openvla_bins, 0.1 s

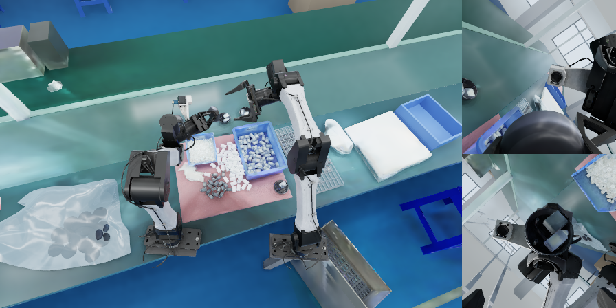R 8 -170 873, -94 23 27, 31 89 33, 93. L -67 -147 918, 80 -52 30, 36 2 -93, 60. Camera 940, 2 -48 -88

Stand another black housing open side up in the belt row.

128 128 128 127 127 128 250 128 128 128 128 128 128 132
